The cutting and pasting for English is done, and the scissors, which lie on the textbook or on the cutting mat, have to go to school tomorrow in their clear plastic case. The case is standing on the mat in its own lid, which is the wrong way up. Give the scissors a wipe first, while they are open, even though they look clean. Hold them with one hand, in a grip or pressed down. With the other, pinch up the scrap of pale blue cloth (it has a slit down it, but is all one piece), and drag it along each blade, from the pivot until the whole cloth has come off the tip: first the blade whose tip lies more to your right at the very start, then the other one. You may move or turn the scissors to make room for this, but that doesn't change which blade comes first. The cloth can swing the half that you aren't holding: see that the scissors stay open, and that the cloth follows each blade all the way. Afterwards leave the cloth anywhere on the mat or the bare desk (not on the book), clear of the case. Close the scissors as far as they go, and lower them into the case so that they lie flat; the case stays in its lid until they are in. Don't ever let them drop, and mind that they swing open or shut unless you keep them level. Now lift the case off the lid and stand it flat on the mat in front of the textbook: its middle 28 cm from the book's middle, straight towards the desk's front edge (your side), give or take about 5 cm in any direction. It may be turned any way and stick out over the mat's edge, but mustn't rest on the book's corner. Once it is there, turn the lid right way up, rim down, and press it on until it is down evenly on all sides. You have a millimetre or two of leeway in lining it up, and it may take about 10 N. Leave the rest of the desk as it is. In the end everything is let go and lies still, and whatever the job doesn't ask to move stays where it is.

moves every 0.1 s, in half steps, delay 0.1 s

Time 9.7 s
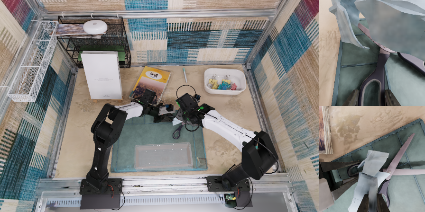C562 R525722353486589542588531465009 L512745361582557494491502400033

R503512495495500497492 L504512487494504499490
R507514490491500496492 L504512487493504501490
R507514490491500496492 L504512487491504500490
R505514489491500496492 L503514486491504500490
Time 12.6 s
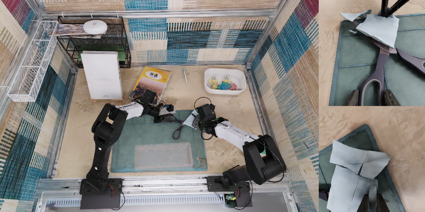C562 R549743350491590542589527462009 L512746361582557493490501400033

R600506452488494474492 L500510491
R596482456489494472492 L501510494
R592460459490494470492 L499510493
R581432462489494472492 L499510493
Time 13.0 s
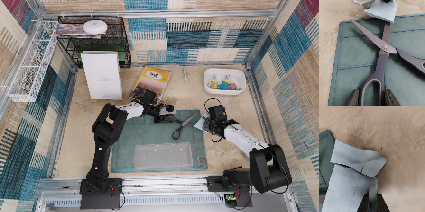C562 R564741345500592539591516461009 L513746360582556492489501401033

R573406470491494473492 L499510493
R541402480492484480492 L499510493
R515412479489474486492 L499510493
R465450480485452499492 L498510495
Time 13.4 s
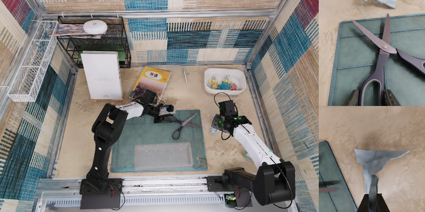C562 R573727344508592538593507464009 L513746360582556492489501401033

R426478487484436510492 L499510493
R393496495483422521492 L499510493
R370504504484414528492 L499510493
R362500512488416532492 L499510493
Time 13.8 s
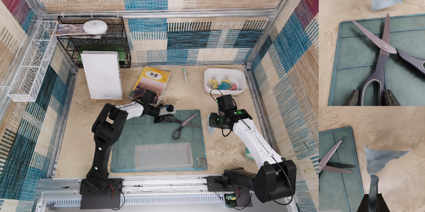C562 R563723344494595532599510491009 L513746360582556492489501401033

R356494515492418534492 L498510495
R348492518496434530492 L499510493
R343490520499450524492 L498510495
R361490518501470516492 L498510495
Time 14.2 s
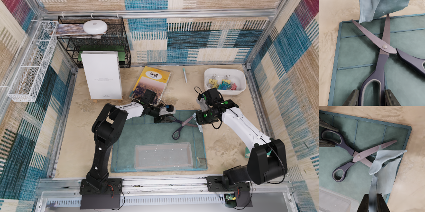C562 R542724347472594518594523526009 L513746360582556492489501401033

R387488520503484513492 L499510493
R436490515503498508492 L499510493
R468490511503502508492 L499510493
R487494507502504505492 L499510493
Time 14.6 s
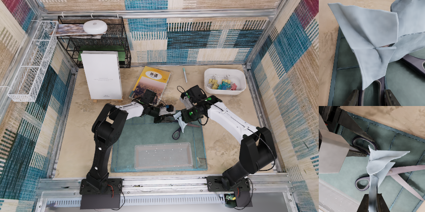C562 R526723349466593515589527537009 L513746360582556492489501401033

R490494506 L498510495
R491494504 L499510493
R491494504 L498510495
R491494504 L499510493
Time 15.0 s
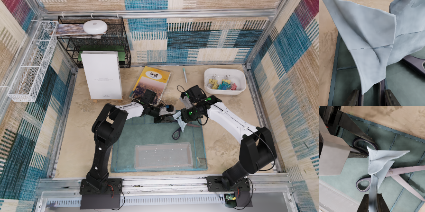C562 R526723349466593516589527536009 L513746360582556492489501401033

R492496503 L499510493
R493496501 L498510495
R496496500 L499510493
L499510493
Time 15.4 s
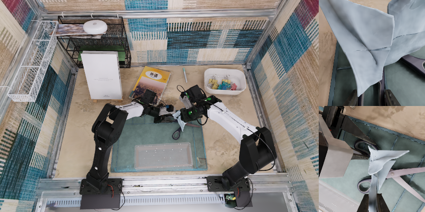C562 R525723350465592516589528536009 L513746360582556492489501401033

L498510495
L498510495
L499510493
L499510493
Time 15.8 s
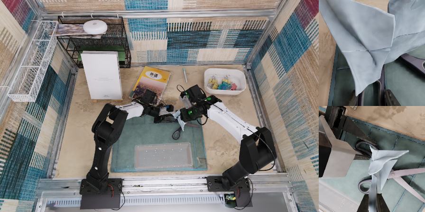C562 R525723350464592516589528536009 L513746360582556492489501401033

R507514504 L498510495
R513526506 L498510495
R525550513 L499510493
R536576513496500498492 L499510493
R547592517496500496492 L499510493
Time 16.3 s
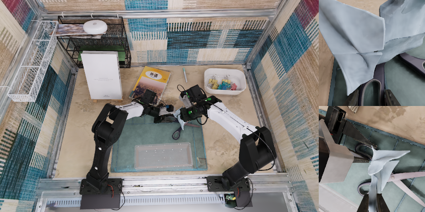C562 R525725351463591518589529536009 L513746360582556492489501401033

R546590521 L499510493
R543580526 L498510495
R543572530 L498510495
R552558535504496496492 L499510493
